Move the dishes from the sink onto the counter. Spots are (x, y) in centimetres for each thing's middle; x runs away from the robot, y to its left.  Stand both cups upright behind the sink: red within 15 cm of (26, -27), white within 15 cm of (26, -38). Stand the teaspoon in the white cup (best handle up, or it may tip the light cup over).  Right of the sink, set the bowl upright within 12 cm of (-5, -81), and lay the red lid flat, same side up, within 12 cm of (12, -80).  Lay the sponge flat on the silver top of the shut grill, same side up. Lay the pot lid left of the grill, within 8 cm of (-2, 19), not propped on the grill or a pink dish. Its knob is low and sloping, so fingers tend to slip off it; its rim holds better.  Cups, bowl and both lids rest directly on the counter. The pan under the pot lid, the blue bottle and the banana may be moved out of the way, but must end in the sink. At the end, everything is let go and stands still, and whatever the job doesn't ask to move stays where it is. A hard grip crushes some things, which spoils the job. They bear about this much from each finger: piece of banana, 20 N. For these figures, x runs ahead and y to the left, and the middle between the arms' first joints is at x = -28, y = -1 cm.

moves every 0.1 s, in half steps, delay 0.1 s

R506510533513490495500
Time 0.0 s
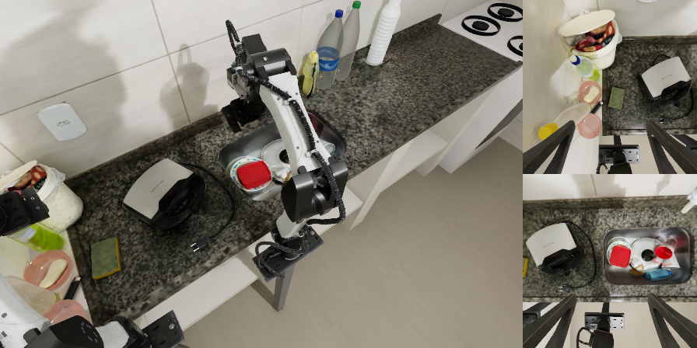C556 R487637387477591535585501553094 L373633313472587541583501555094

R512518566527480490500
R533546593533476485500
R548560608535474481500
R557572612538472478489
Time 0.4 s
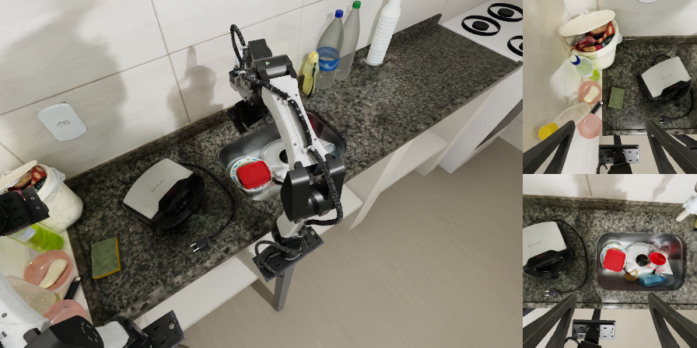C556 R491644394480590539582494557094 L373633313472587541583501555094

R557572617541468478489
R555572616541468478485
R555568616541466478491
R549562610542466478487
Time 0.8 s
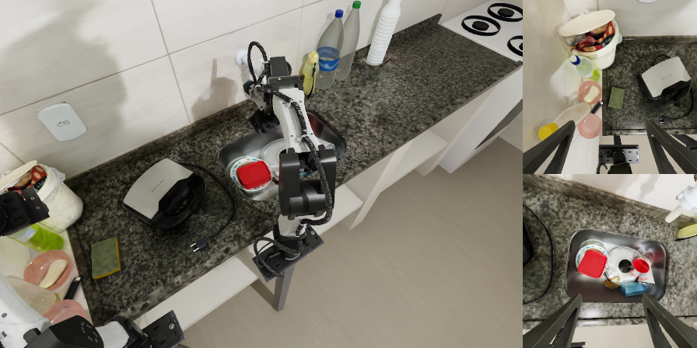C556 R502660408486587547575478563078 L373633313472587541583501555094

R550558607542466478491
R549556601542468478488
R551554597542468478492
R550552591542468478488
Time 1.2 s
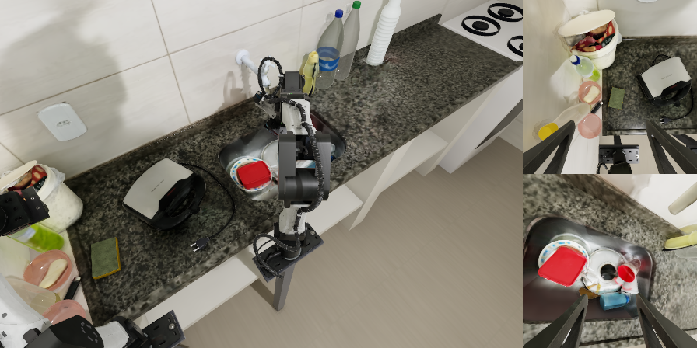C556 R512674420490582557564462567062 L373633313472587541583501555094

R549548587543470475491
R548544583543470475488
R547542579543470475492
R548538574542472473490
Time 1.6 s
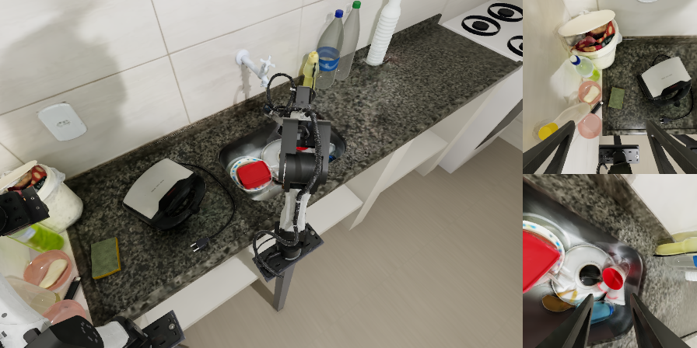C556 R522687429492575566551446567047 L373633313472587541583501555094

R546536571544472472493
R546534566544474472491
R546532562543474470495
R545538555540476472500
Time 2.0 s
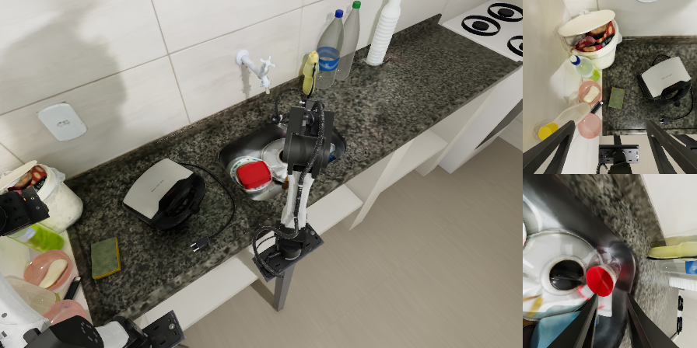C556 R530699437495566575538432563035 L373633313472587541583501555094

R543544547535478472500
R535540536529482478500
R527534526523484483500
R516514521519486490500
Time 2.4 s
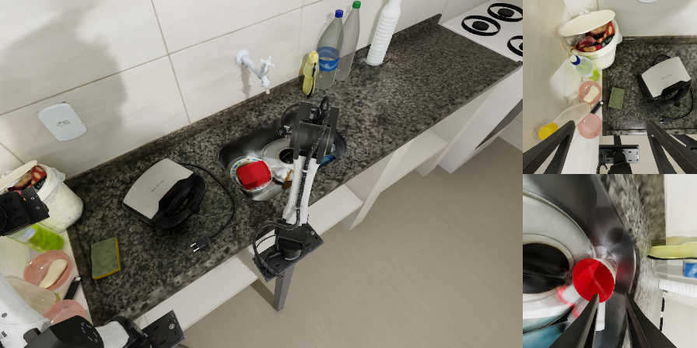C556 R538710442497559581526422557034 L373633313472587541583501555094

R507502517517488493500
R501492515513490495500
R498492513510492497500
R498496508508494498500
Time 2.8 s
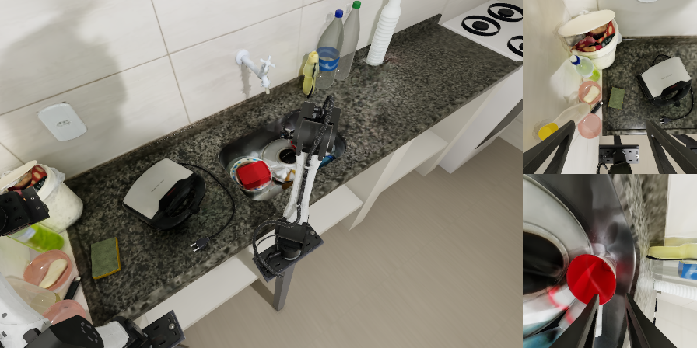C556 R540712443497555584521419554034 L373633313472587541583501555094

R497498506506494499500
R497500506504494500500
R497502504504494500500
R497502504503494501500
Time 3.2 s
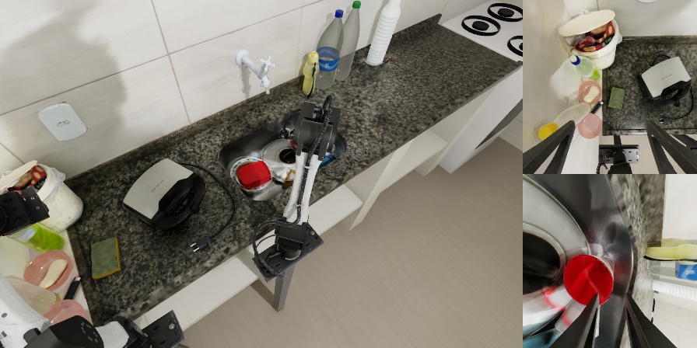C556 R540711444496554584520418553034 L373633313472587541583501555094

R499498503
R499494503
R500494504
R501496502
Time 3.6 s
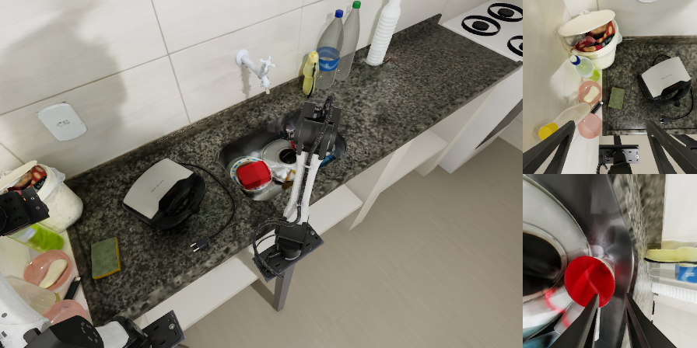C556 R539712444494553585519417553034 L373633313472587541583501555094

R501496502
R501498502
R504498503
R498500508
R492502515500502500500
R493510529
R493518538
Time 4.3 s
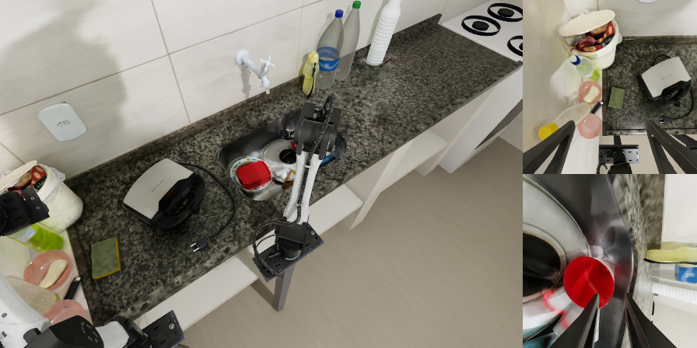C556 R540712444494553585519417553034 L373633313472587541583501555094

R492522540
R488522541
R488514529
R494506519
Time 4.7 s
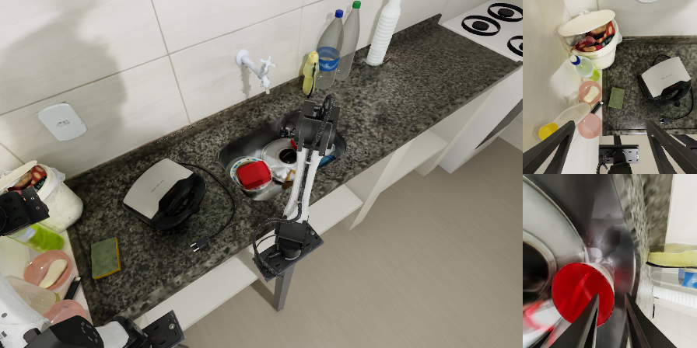C556 R539715450493552585518417553034 L373633313472587541583501555094

R498502508500506500495
R498502508500506500495
R498502508500506500468
R498504505498506501470
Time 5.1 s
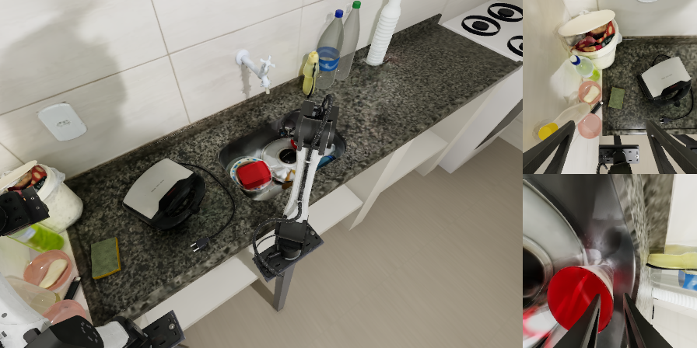C556 R539715451493552585518417552021 L373633313472587541583501555094

R498502505498506501489
R499502503
hold
hold
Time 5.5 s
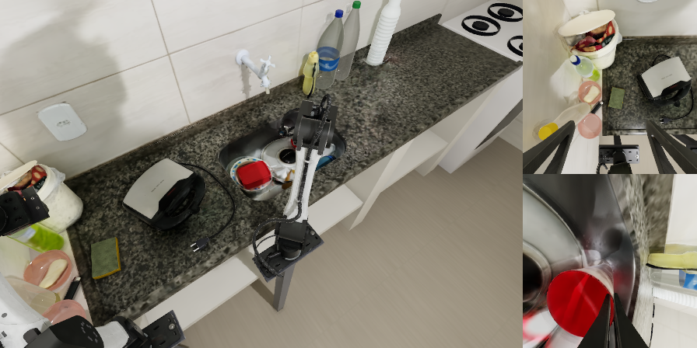C556 R538715452494552585519417552005 L373633313472587541583501555094

hold
hold
R501490497
R499478494494500501496
R497464490494502501496
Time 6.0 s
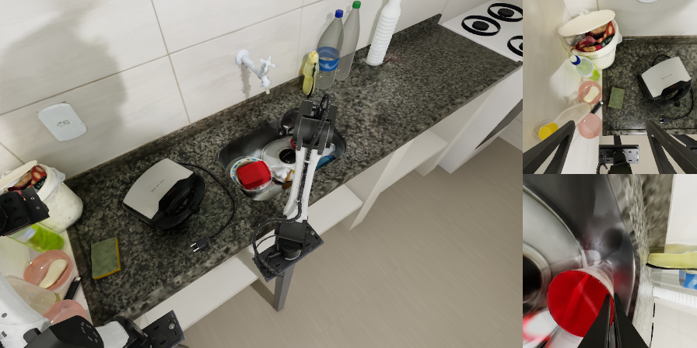C556 R538715452494552585520417552005 L373633313472587541583501555094

R496450488492502502496
R488428481494500501496
R481408481
R474392480500498500496
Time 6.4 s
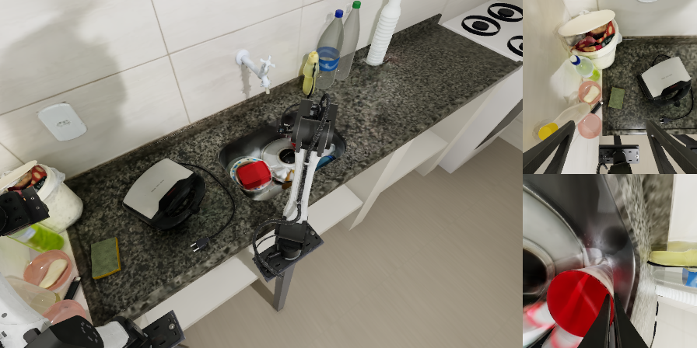C556 R538712450496556583521420556005 L373633313472587541583501555094

R468392474498498501496
R473388474499498503496
R478382480501498502496
R488396486503498501496
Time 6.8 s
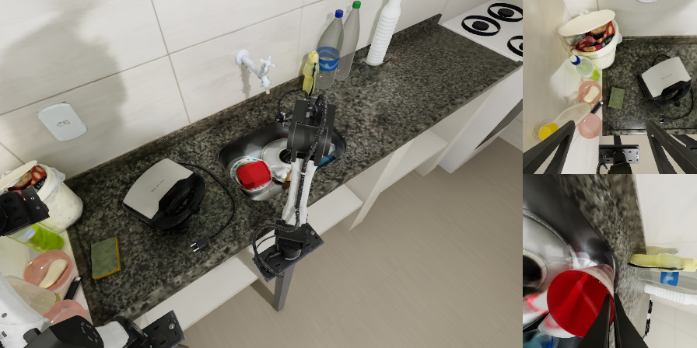C556 R535696449496555583520419555005 L373633313472587541583501555094

R490406494506498499496
R492430493506496499496
R491450491
R492458493
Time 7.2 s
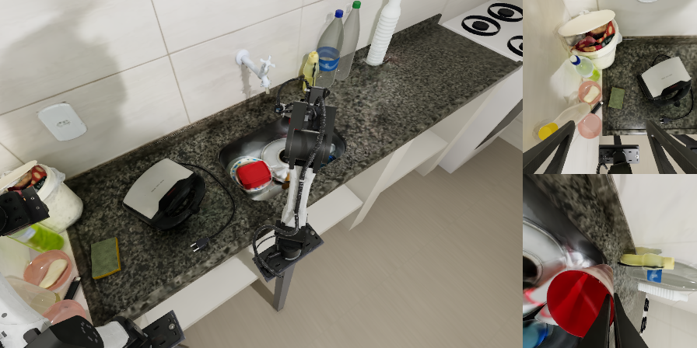C556 R534686449496554584520418554005 L373633313472587541583501555094

R493456495507496501496
R492452498509496500496
R493452499509496500496
R493452499509496500496
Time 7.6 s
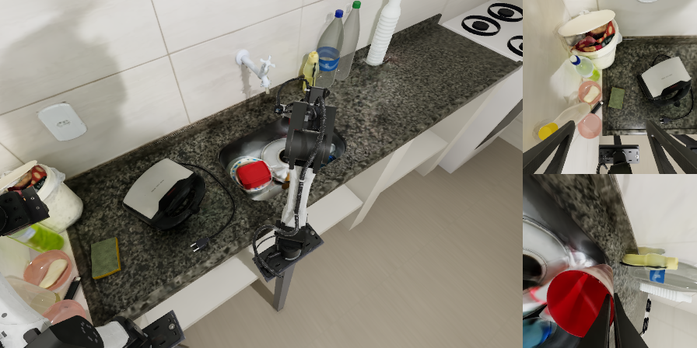C556 R534687449496556583521419556005 L373633313472587541583501555094

R493452499511496499496
R493456499511496499496
R494470501507496501496
R494490501
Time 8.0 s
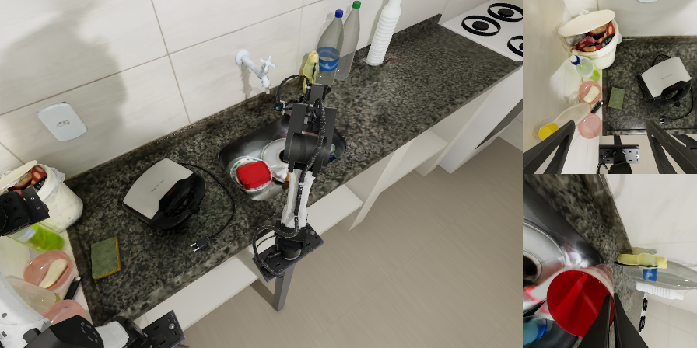C556 R534681449497553585520417552005 L373633313472587541583501555094

R494504501
R495506498
R496506500
R497506499
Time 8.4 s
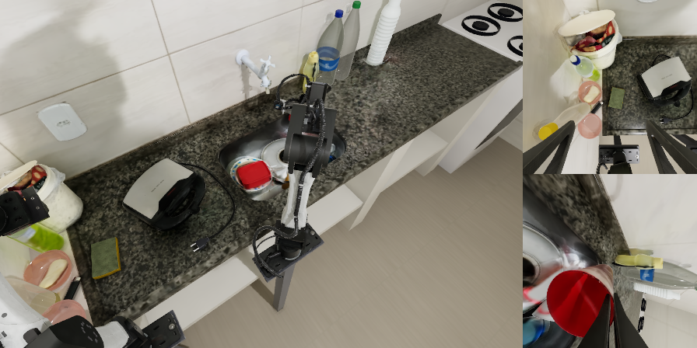C556 R534680449496552585520417552005 L373633313472587541583501555094

R499506498
R500506500
R502506499
R502506499
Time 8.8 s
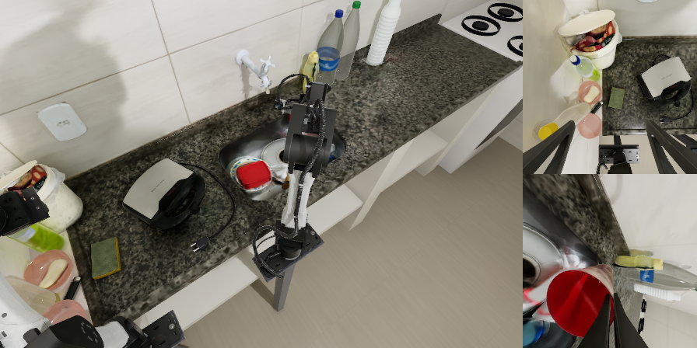C556 R533680449495552585520417552005 L373633313472587541583501555094

R502506499
R502506499
R487516466483508516496
R470526434468514533496
R449520407459522547496
R431510392457528552496
R411508396454536554496
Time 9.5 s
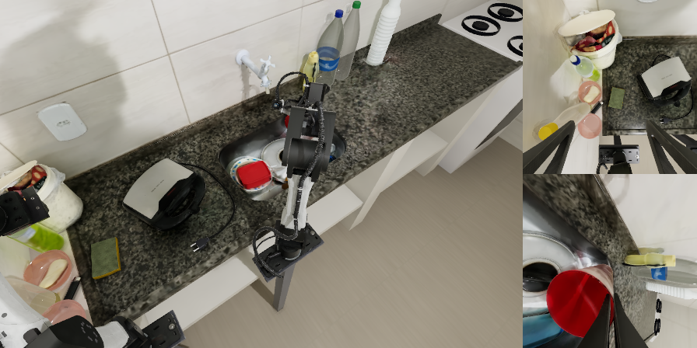C556 R529680442492560580533426559004 L373633313472587541583501555094

R405516406448544555496
R398522423444554552496
R400518435440562550496
R408498458444572543496
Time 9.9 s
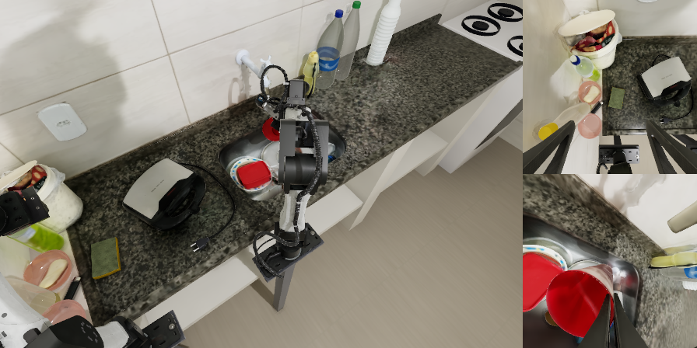C556 R510679431484573567559453566004 L373633313472587541583501555094

R416482474447578537496
R424492481445584533496
R429514477441588529496
R428526475441590525496
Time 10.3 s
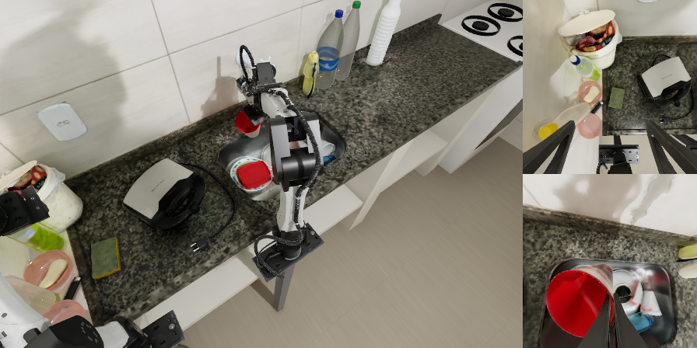C556 R490671431482581555583482553004 L373633313472587541583501555094

R423524478443592521496
R412518483452592516496
R406518489456590512496
R404518490466580509496
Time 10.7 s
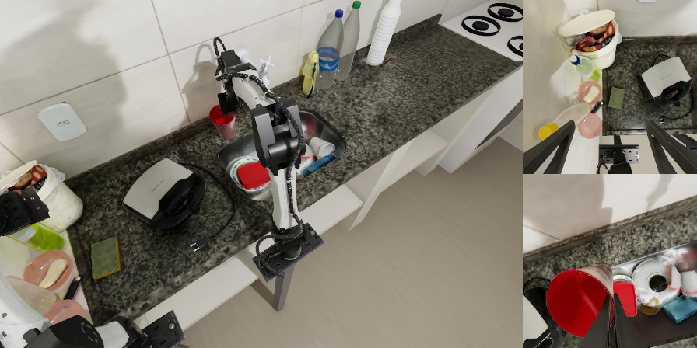C556 R470670433485590541597506521004 L373633313472587541583501555094

R408520492473574505496
R431522494480560501496
R448520500488550499496
R480532504491538496496
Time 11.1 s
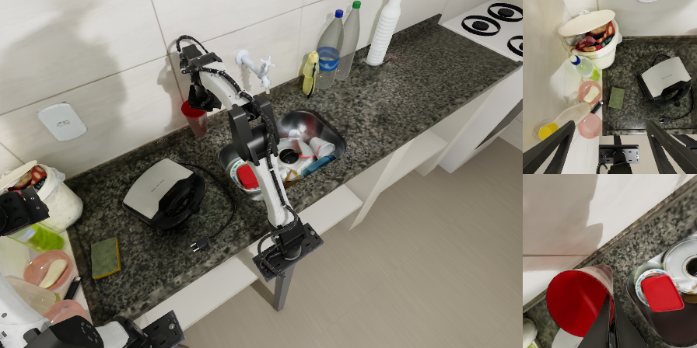C556 R448668435485592537598519493004 L373633313472587541583501555094

R495542507496528493496
R514566501493520488496
R520582496493514483496
R524588494492510481496
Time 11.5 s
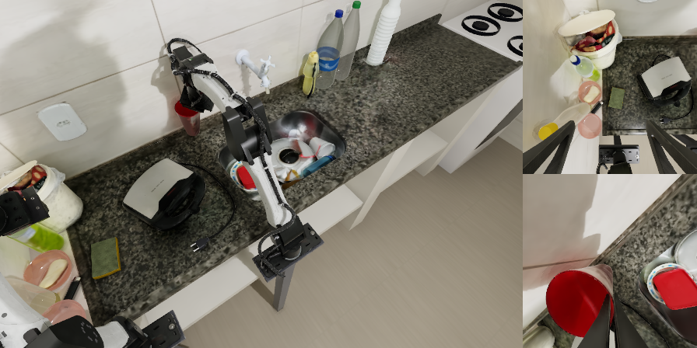C556 R444671435486592536596522482004 L373633313472587541583501555094

R522574495496508484496
R519548501500506487496
R517534502502506487496
R517522502502506487496
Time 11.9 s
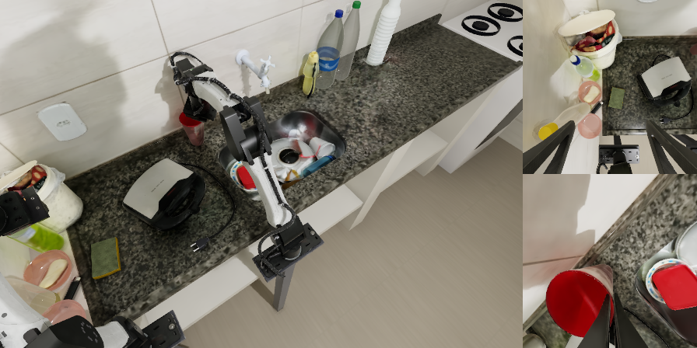C556 R445680434489594532596518480004 L373633313472587541583501555094

R519522501502504487496
R520522499501504486496
R520522499501504486496
R520520499501504486496
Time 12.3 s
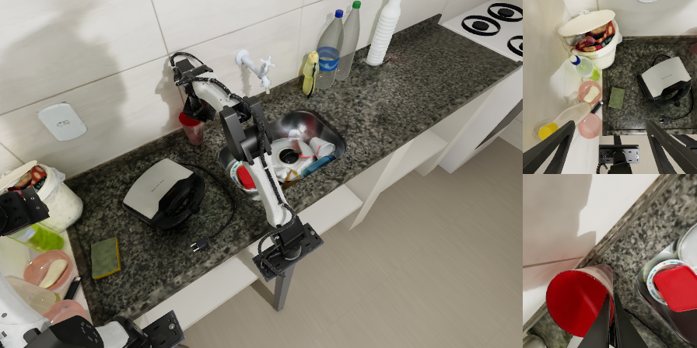C556 R445680434489594532596519480004 L373633313472587541583501555094

R517516498501504488496
R512510501501504493496
R507506501
R504504500
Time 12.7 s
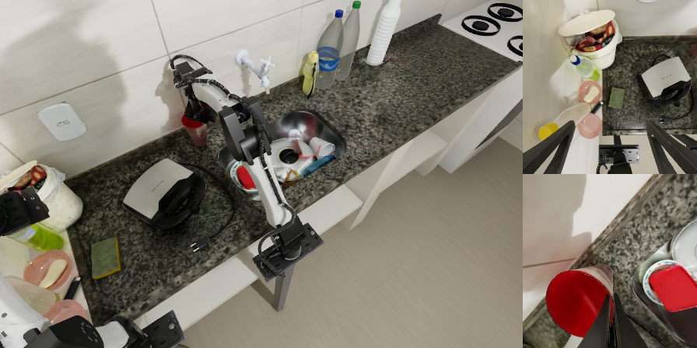C556 R447682434493594533597514478004 L373633313472587541583501555094

R502504499
hold
hold
R500502500499500498524
R500502500500500500524
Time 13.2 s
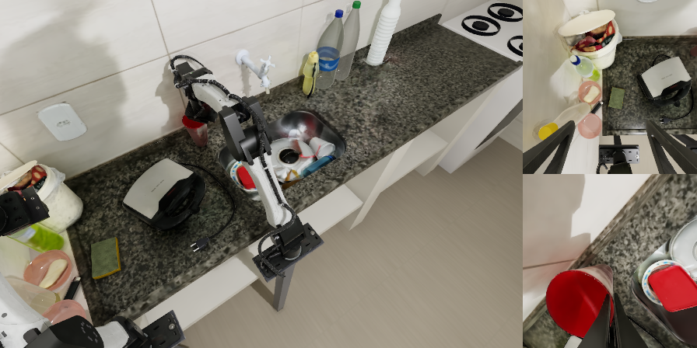C556 R448682434494594533596514478007 L373633313472587541583501555094

R500502500500498500518
hold
hold
hold
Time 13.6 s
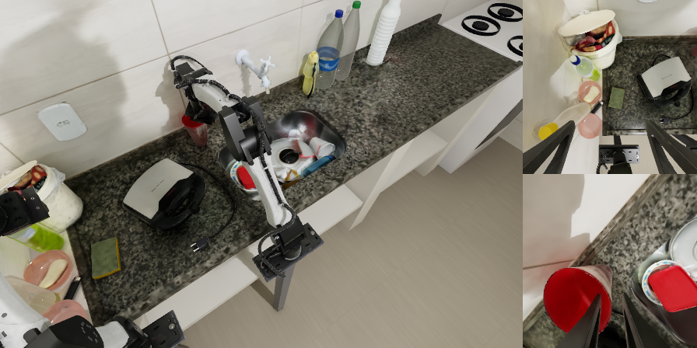C556 R448683434494594534596514478028 L373633313472587541583501555094

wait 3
R504478486497500499500
R508458473496500497500
R510440472500502500500
R508420477505504504500
R520414487511510508500
R536416492513518511500
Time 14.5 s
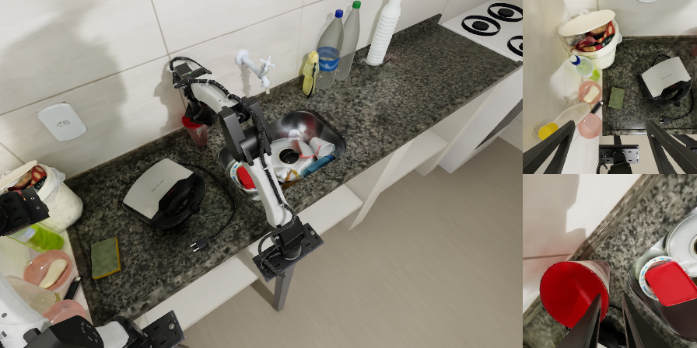C556 R448681431496595531597512478028 L373633313472587541583501555094

R573438484513528511500
R605464481512536510500
R634488484515544510500
R643494497520548512500
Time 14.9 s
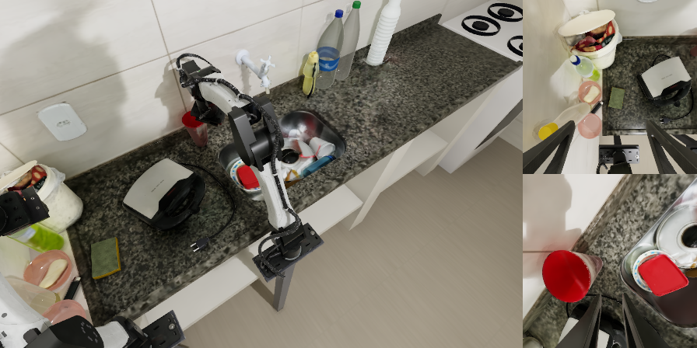C556 R458676425496594534594515469028 L373633313472587541583501555094

R644508503524546515500
R638516508526544516500
R637524523526542516500
R635528533527538513500
